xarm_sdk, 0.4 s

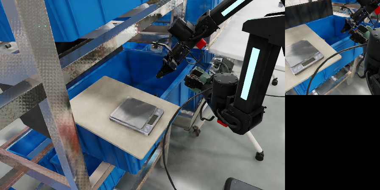R 517 -50 115, 46 45 -76, -31 89 34, 24. L 352 -14 182, 58 -81 -12, 74 46 49, 69. Camera 210 635 610, 38 -68 -62, -87 -49 0
right.set_servo_cartesian([516.6, -50.1, 115.4, 156.0, 33.2, -174.3])
right.set_gripper_position(236)
left.set_servo_cartesian([351.8, -13.9, 181.7, 103.2, 59.5, 47.2])
left.set_gripper_position(677)

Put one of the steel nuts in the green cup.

right.set_servo_cartesian([465.9, -62.6, 174.1, 149.9, 27.3, -189.9])
right.set_gripper_position(172)
left.set_gripper_position(608)
